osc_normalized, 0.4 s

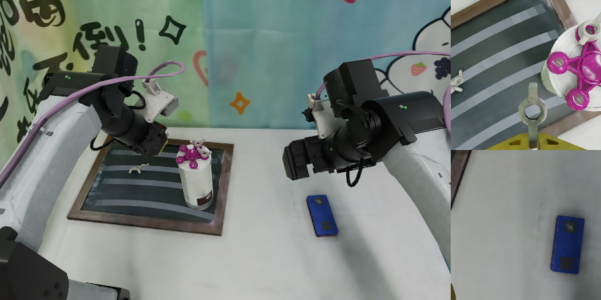R 262 -147 261, 44 13 -89, 29 -96 0, 90. L 305 177 242, 42 -22 -88, -49 -87 -2, 4. Camera -118 -2 726, 65 5 -76, 7 -100 -1

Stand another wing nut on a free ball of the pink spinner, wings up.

[0.000, 0.000, 0.000, 0.000, 0.000, 0.000, -0.90, -0.002, -0.012, -0.005, -0.002, 0.003, -0.020, 1.00]
